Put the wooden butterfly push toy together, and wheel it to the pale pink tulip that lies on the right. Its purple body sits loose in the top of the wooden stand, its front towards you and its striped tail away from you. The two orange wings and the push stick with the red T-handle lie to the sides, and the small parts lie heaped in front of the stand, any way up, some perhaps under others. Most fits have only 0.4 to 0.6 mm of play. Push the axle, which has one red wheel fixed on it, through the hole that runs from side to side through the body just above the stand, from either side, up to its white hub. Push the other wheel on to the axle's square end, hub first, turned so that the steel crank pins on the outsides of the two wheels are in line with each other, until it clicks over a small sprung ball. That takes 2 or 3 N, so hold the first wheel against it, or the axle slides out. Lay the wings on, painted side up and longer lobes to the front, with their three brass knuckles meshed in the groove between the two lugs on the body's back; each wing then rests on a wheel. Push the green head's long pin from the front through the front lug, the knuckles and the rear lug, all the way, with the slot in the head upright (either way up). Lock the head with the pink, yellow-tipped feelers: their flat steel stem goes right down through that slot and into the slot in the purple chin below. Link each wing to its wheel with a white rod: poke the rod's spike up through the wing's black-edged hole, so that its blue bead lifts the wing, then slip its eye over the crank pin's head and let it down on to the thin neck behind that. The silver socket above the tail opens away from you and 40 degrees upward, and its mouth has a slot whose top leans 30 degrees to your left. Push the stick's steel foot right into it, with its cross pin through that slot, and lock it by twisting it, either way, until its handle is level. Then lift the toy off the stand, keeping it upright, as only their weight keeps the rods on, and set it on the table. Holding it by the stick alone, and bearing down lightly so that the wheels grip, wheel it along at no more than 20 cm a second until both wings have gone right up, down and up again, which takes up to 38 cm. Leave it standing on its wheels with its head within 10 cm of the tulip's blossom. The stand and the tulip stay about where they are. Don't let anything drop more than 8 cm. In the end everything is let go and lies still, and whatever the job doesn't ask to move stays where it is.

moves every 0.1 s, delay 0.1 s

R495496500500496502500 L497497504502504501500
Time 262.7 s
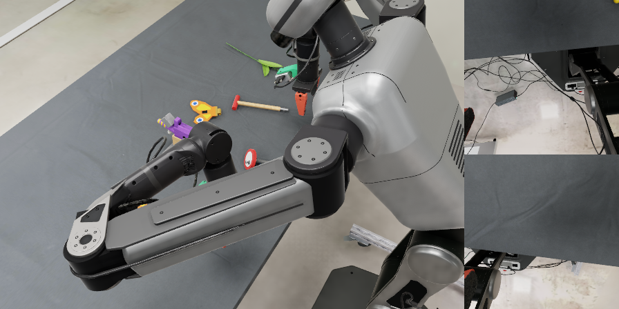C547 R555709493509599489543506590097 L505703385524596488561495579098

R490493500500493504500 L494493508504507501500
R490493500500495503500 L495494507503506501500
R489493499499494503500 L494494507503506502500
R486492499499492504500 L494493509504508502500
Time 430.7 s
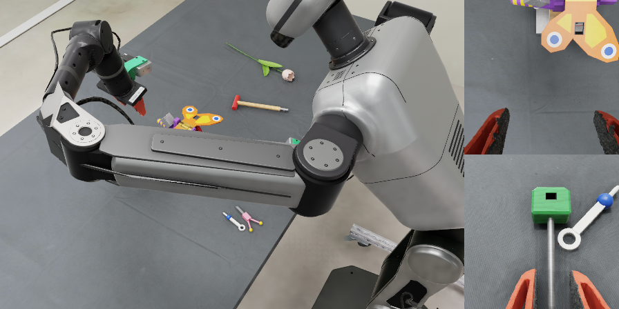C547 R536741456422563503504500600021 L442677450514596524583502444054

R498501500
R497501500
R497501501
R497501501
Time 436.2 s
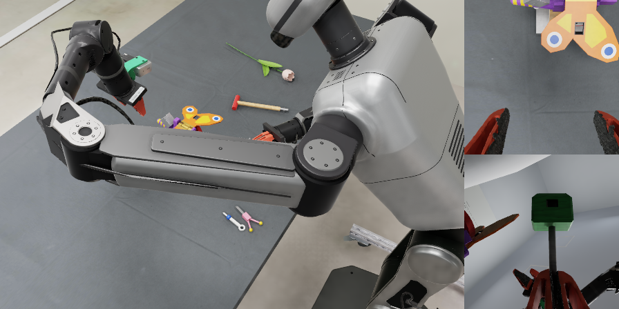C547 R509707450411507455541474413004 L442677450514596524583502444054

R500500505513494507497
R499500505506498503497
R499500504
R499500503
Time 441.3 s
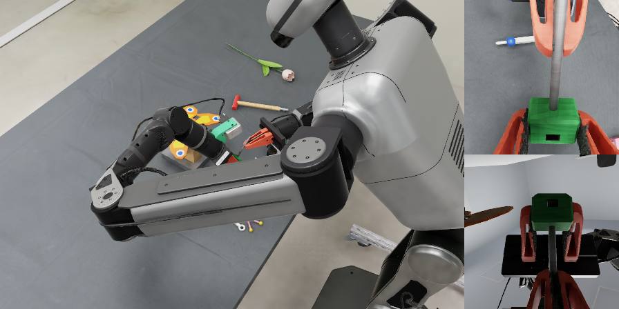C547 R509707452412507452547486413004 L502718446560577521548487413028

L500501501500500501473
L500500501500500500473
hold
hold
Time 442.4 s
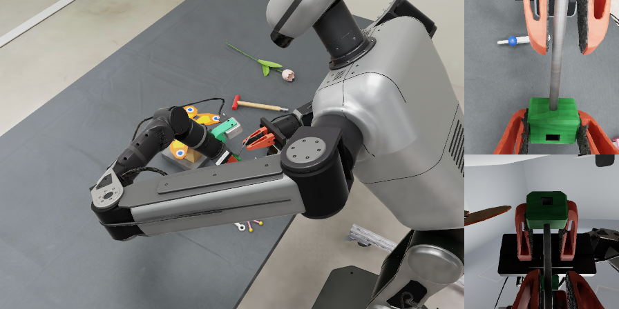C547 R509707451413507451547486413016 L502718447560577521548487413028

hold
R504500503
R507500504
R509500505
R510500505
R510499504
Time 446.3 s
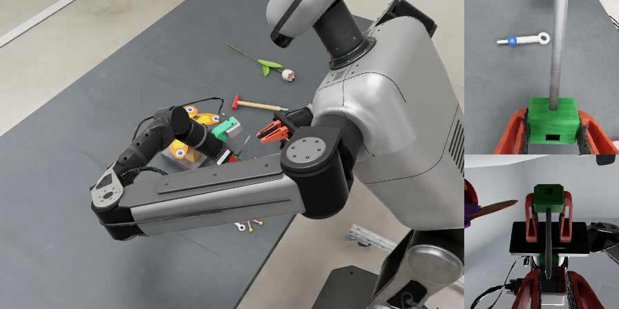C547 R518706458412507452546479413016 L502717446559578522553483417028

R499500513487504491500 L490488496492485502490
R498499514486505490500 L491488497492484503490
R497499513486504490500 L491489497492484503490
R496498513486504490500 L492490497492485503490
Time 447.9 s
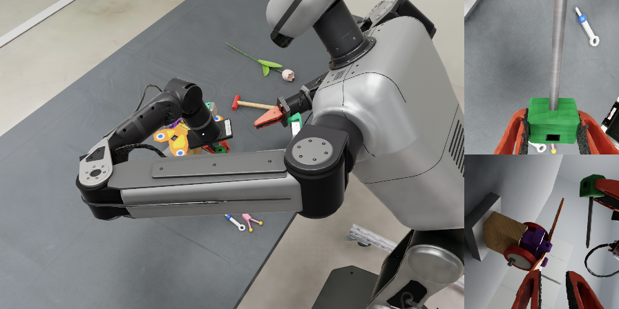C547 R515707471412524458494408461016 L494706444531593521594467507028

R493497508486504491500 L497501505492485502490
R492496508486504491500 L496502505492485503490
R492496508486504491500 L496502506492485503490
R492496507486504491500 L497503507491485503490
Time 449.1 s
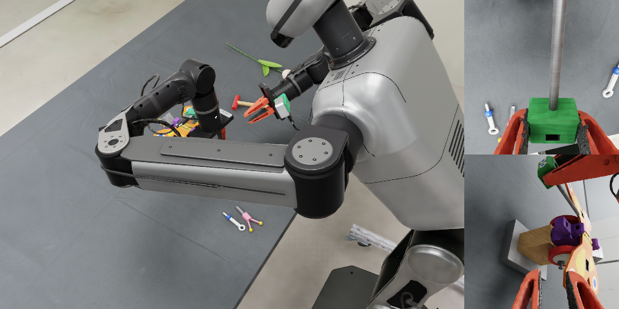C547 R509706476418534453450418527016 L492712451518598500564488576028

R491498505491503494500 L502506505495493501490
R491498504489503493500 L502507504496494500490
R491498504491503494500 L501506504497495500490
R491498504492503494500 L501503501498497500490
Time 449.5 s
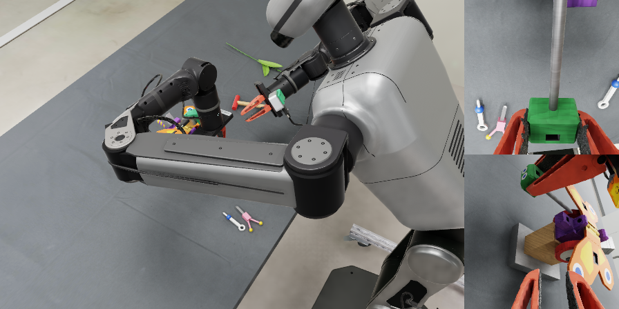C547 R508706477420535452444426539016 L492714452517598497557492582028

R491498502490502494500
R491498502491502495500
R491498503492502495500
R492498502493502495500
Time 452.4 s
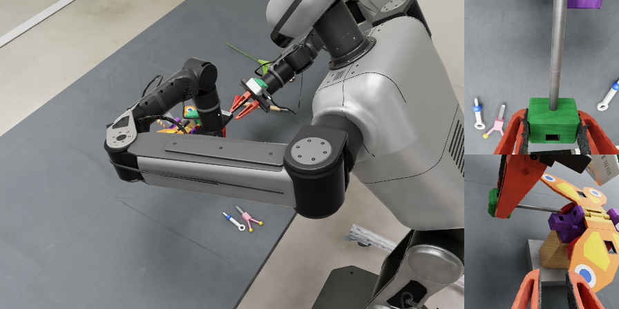C547 R501706478424536445435464567016 L493714453517598496556493583028

hold
L499497504
L498493509499500499490
L499492509
L498494506
L500498502
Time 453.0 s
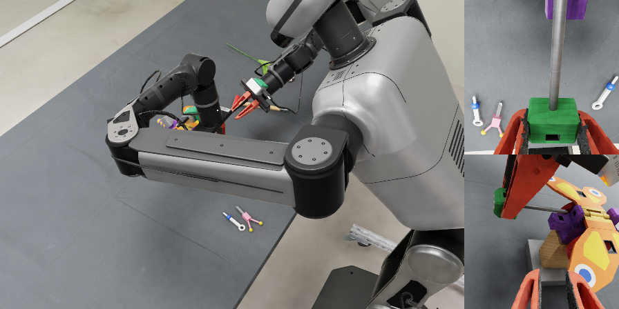C547 R501706478424536445435464567016 L492712455518598495555494583028

hold
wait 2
L499499502
L498498503
L498498504
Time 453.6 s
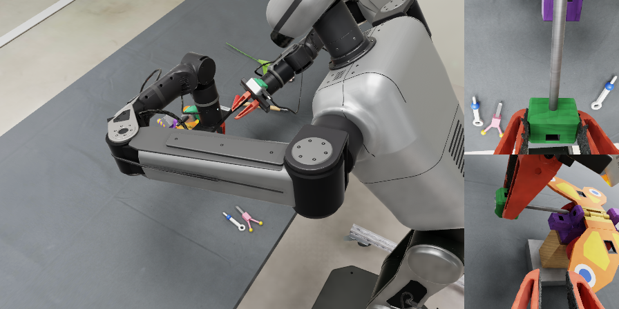C547 R501706478424536445435464567016 L492712455518598495555494583028

L498499503
L499500502
L498500502
L498499502
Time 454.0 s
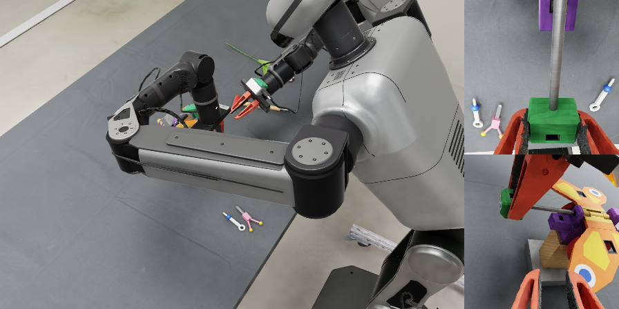C547 R501706478424536445435464567016 L491712456518598495555494583028

L498499502
L498500502
L498500502
L498500502
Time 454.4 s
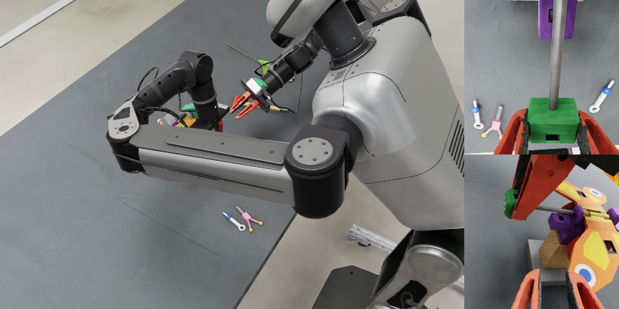C547 R501706478424536445435464567016 L490712457518598495555494583028

L498500502
L497500502
L497500502
L497500502
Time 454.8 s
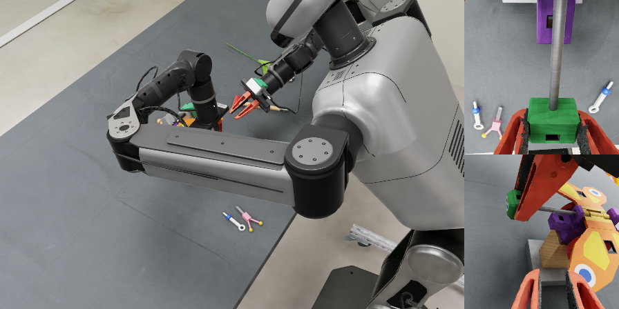C547 R501706478424536445435464567016 L490712457519598494555494583028

L497500502
L497500501
L498500501
hold
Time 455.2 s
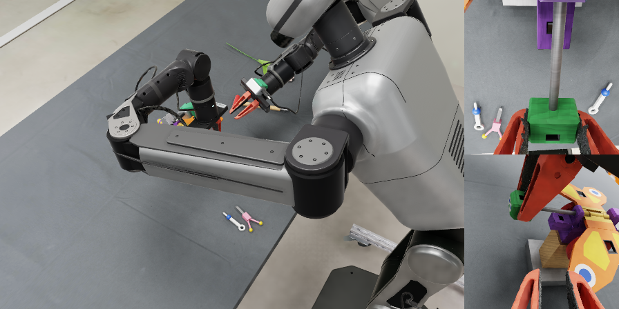C547 R501706478424536445435464567016 L490712457519598494555494583028

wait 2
L494500503
L490500506
L491500506
L493500505
L493500505
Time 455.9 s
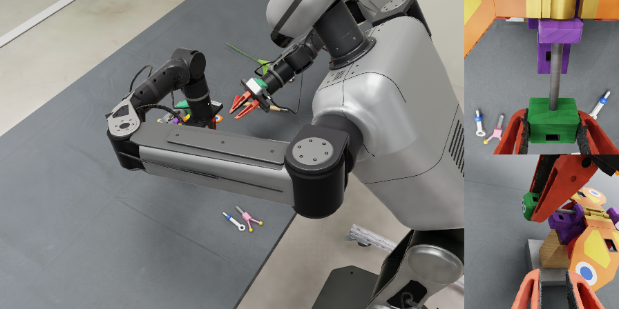C547 R501706478424536445435464567016 L486712460518598495555494583028

L492500506
L495500504
L496500503
L495500503
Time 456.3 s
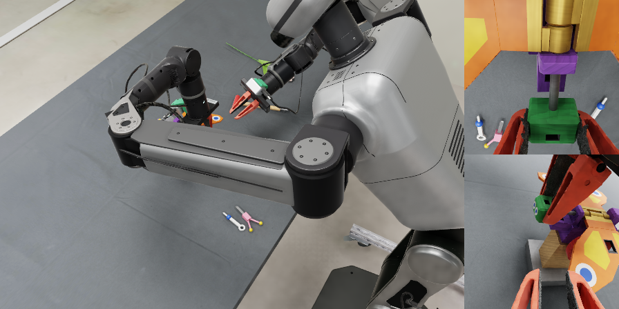C547 R501706478424536445435464567016 L483712461518598495555494583028

L495500504
L495500504
L494500504
L495500503
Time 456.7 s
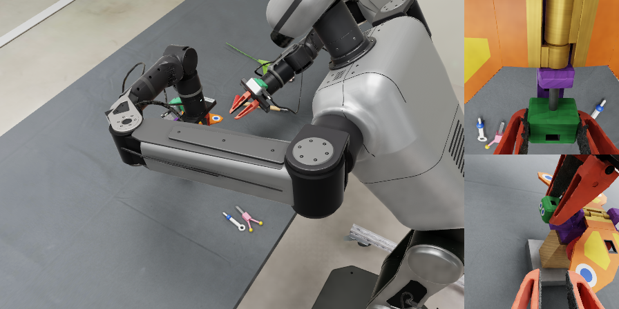C547 R501706478424536445435464567016 L482712463519598495555494583028

L496500502
L496500503
L496500503
L497500502
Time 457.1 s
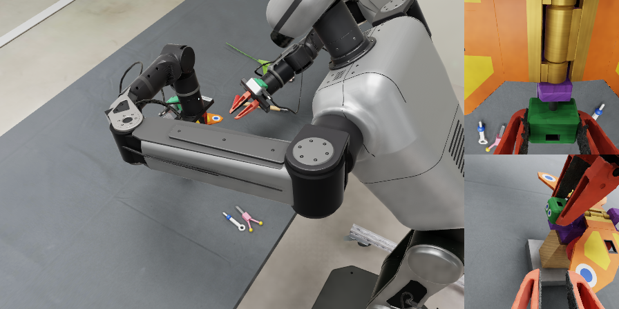C547 R501706478424536445435464567016 L480712464519598495555494583028

L497500501
L497500501
L497500502
L498500502
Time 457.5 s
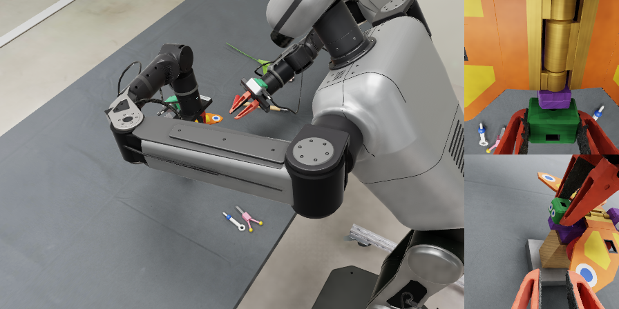C547 R501706478424536445435464567016 L479712464519598495555494583028

L498500502
L497500501
L497500501
L498500502
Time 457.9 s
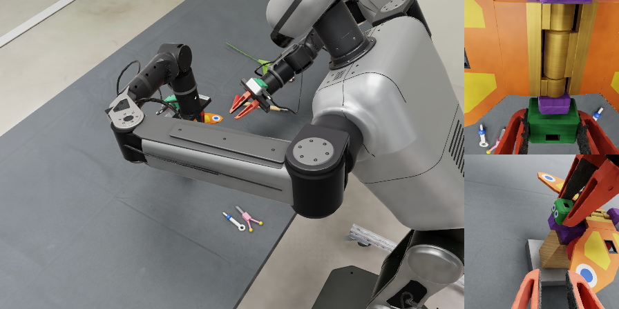C547 R501706478424536445435464567016 L479712465519598495555494583028

L498500502
L497500502
L497500501
L497500501
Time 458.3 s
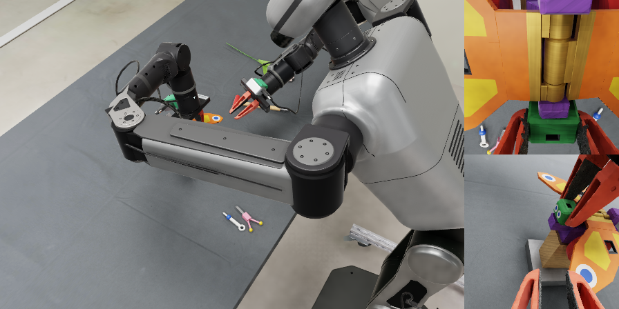C547 R501706478424536445435464567016 L478712465519598495555494583028

L498500501
L498501501
L497501501
L497500501
L498500501
hold
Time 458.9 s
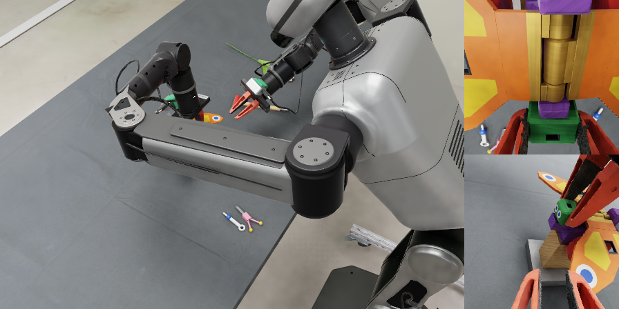C547 R501706478424536445435464567016 L478712465519598494555494583028

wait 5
L499500500
L500500500
L500500500500500500515
L501500500500500500515
L501500500500500500513
L506499496
L505500496
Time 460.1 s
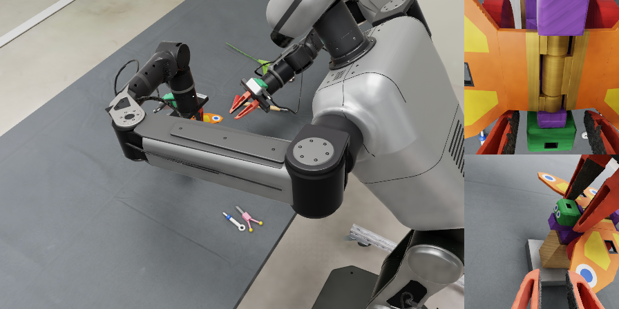C547 R501706478424536445435464567016 L477712466517598496555494583041

L503500497
L502500499
L501495499
L499489500
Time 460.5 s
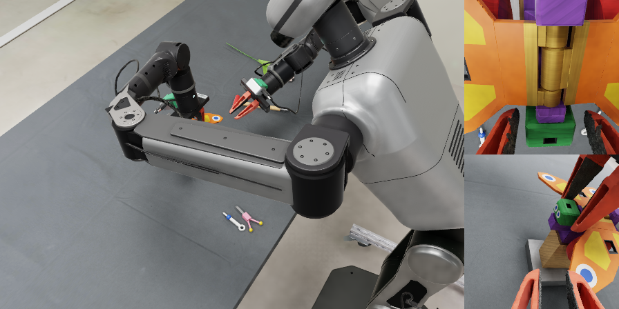C547 R501706478424536445435464567016 L478711466519598495555494583041

L496484501
L495483501
L497489500
L497490500
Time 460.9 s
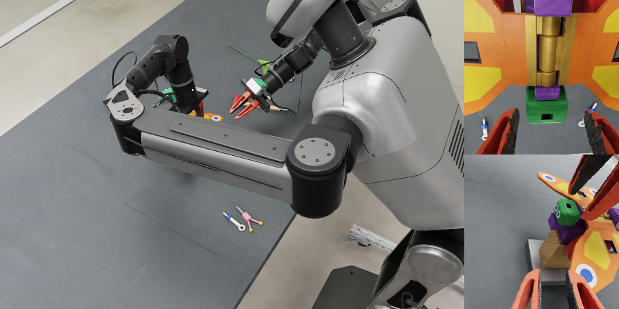C547 R501706478424536445435464567016 L477706466519598495555494583041

L497488500
L496484501
L496487500
L497493500
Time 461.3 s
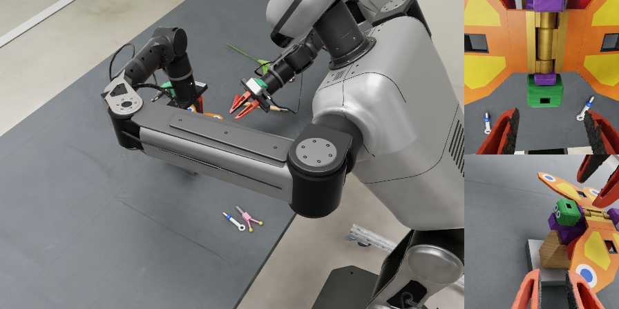C547 R501706478424536445435464567016 L476701467519598495555493583041

L498498499
hold
hold
R503498497503499498500
R506495494507497496500
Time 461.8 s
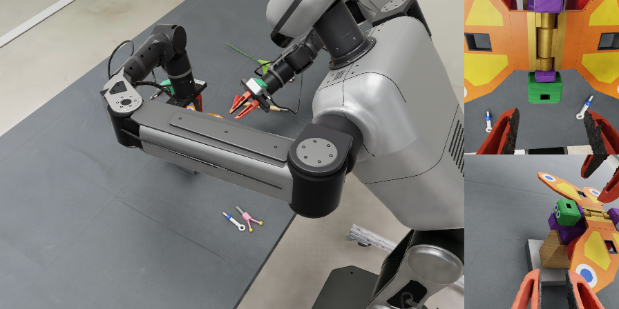C547 R501706478425537446434464566016 L476701467519598495555494583041

R508489490509495496500
R507487490510494496500
R506487490509495497500
R505487490510495497500
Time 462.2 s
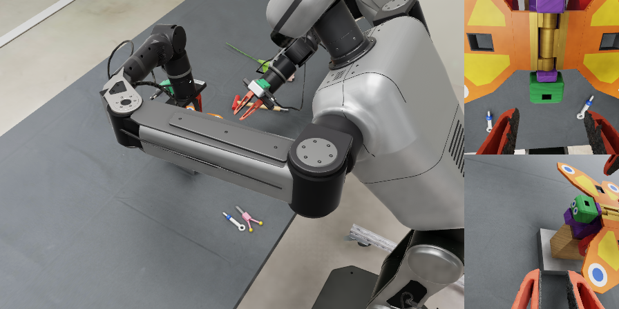C547 R504704475431549447428462558016 L476701466519598495555494583041

R507487489511494496500
R506487489509494497500
R504488490508495498500
R504490492508495498500
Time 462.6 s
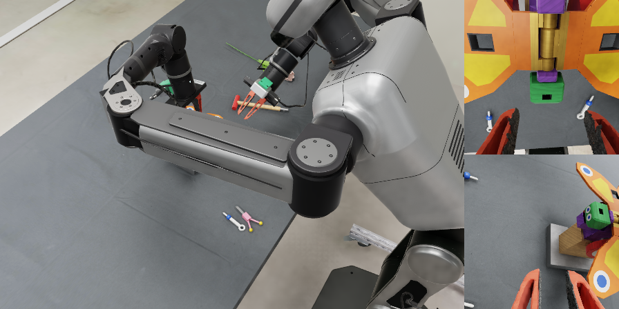C547 R507701473437560451423459548016 L476701466519598495555494583041

R502492493504496499500
R500494496
R500498498
hold
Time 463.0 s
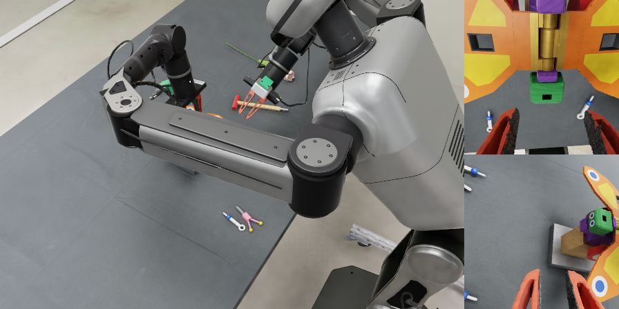C547 R508699471440564452420458544016 L476701466519598495555494583041

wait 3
L491495501504499499500
L470481500514496497500
L451466498523492496500
L450466493520491498500
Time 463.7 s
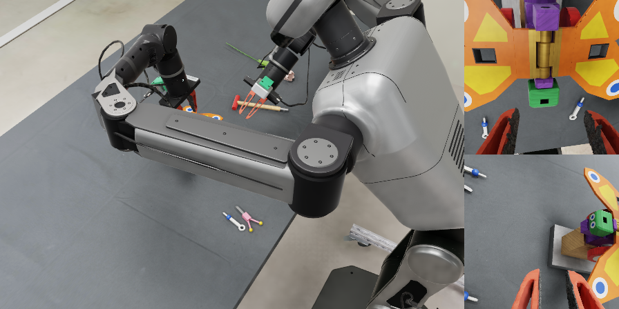C547 R508699471440564451420458543016 L468694468523597512552477582041

L471482493510494500500
L494496498
L505501502
L504502502
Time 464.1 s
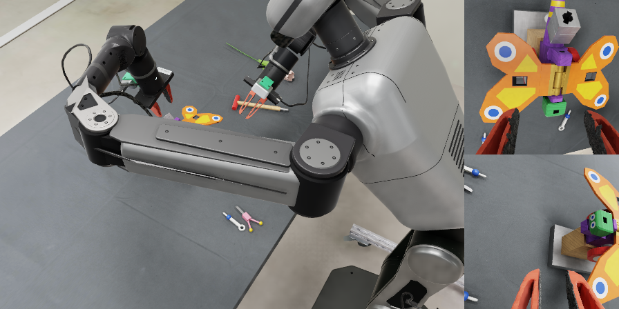C547 R508699471440564451420458543016 L459689465521595522547471583041

L504502501
L503502501
L503501501
hold
hold
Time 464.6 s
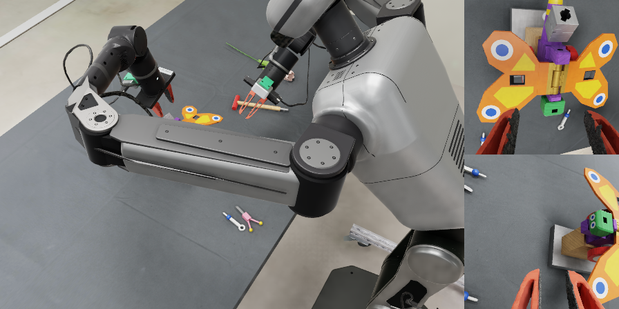C547 R508699471440564451420458543016 L460689466521595522548470583041

hold
R499503500501499500500
R495510498504497498500
R490520494507494496500
R485529488510491494500
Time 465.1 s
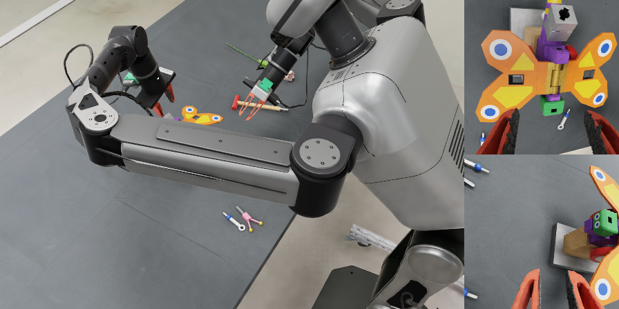C547 R506702470444568453418457537016 L460689466521595522548470583041

R484535481511487492500
R484538472512482491500
R487540463513478489500
R491538455512475488500
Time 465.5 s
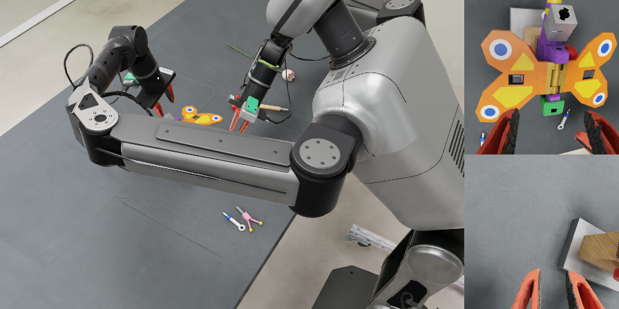C547 R501715466459581457409461514016 L460689466521595522548470583041

R495533448510472488500
R500527445509471488500
R505521443507470488500
R509514443504471489500
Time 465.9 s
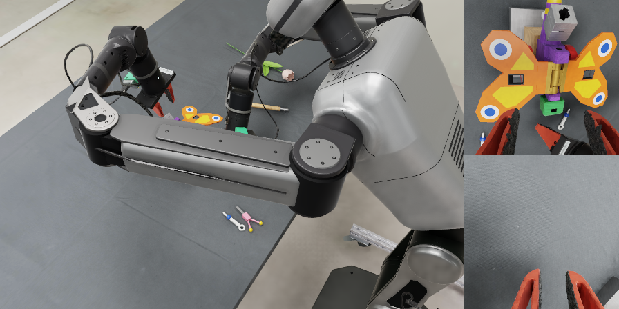C547 R500727452489592463406478473016 L460689466521595522548470583041

R511508447503474490500
R512504455502477492500
R510501463500482493500
R507501475499490495500
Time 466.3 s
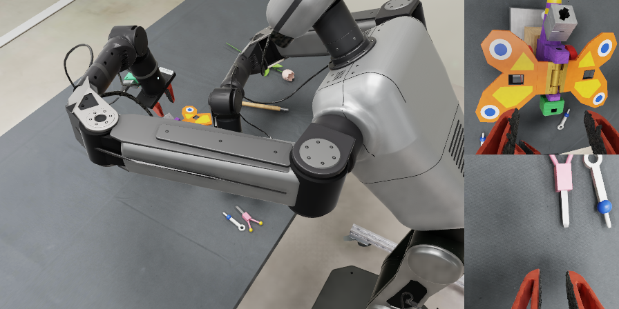C547 R504730435514594469421492440016 L460689466521595522548470583041

R503501488499496498500
R502502495
R502502499
R502503500
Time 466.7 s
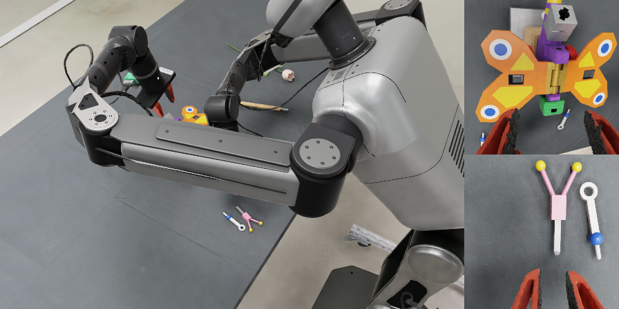C547 R504730431517593468423492437016 L460689466521595522548470583041

R501503501
R502502501
R501502501
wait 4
R501503497501501502500
R501506494502501503500
R503507492502501504500
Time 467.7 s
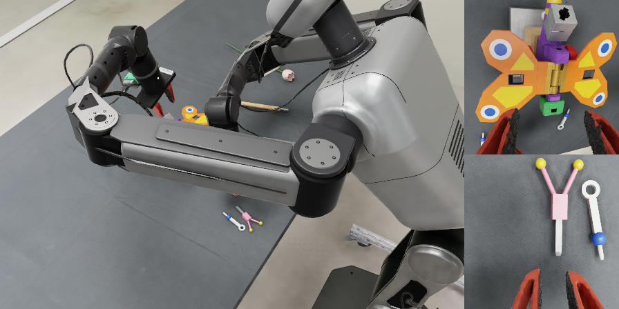C547 R504732431515594470422492438016 L460689466521595522548470583041

R504504493
R504503492500499502500
R502504494501500503500
R502504493501500503500
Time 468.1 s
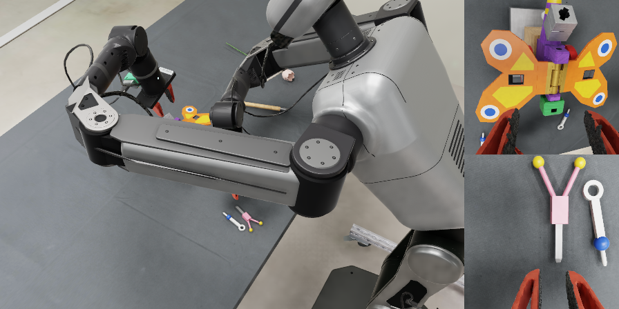C547 R505734430511595472422491438016 L460689466521595522548470583041

R504503492500500502500
R503503493500500502500
R502503494501500502500
R502502494501500502500
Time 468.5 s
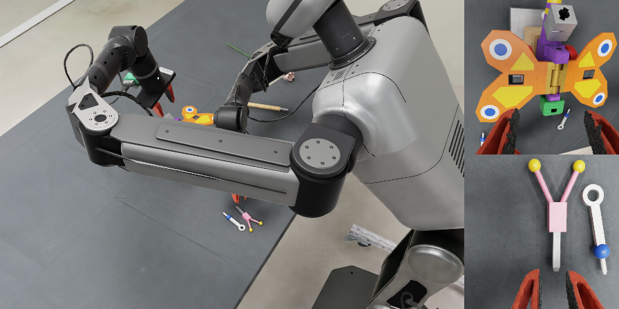C547 R505735429508596473422490439016 L460689466521595522548470583041

R502502493500500502500
R502501495
R502501496
R501501497
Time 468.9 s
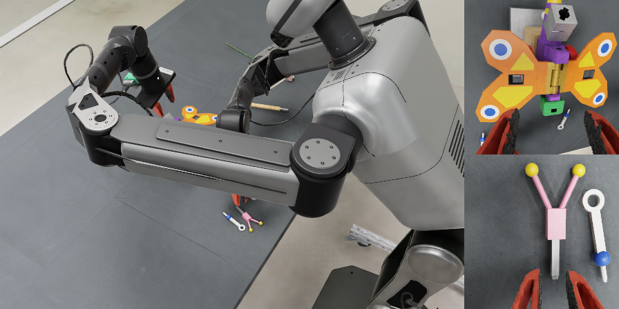C547 R506736427507596473422489439016 L460689466521595522548470583041

R500502497500500502500
R500502497
R501501497
R501501497
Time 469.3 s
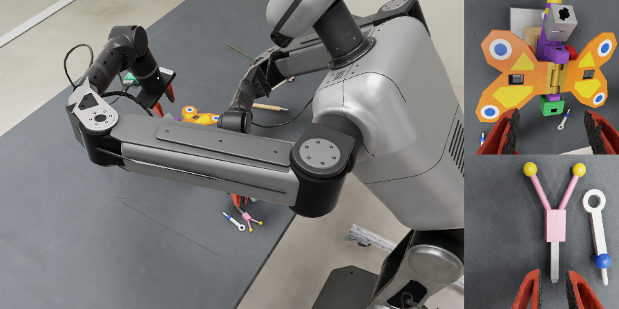C547 R506737427506596473422488439016 L460689466521595522548470583041

R501501497
R500502497
R500502497
R500502497
